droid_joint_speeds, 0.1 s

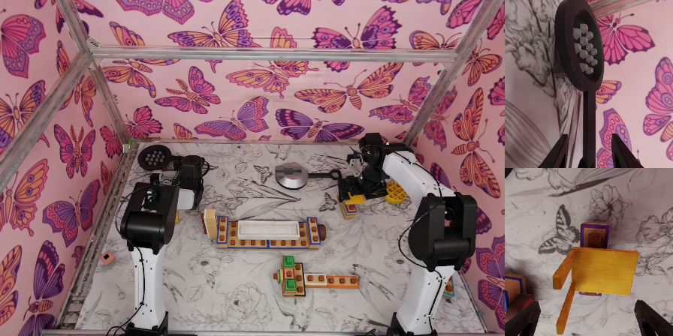R joints 3 115 97 -65 -3 -4, 412 -268 100, 11 7 -99, 15 -99 -5, 91. L joints -8 127 70 32 -33 -90, 565 326 69, 82 44 -36, 42 -5 91, 42. Camera -116 71 879, 64 -1 -77, 0 -100 1

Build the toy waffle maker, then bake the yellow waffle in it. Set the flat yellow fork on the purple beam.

[0.00, 0.01, 0.01, -0.01, 0.00, -0.01, 0.02, 0.00, 0.00, 0.00, -0.02, 0.01, 0.00, 0.56]
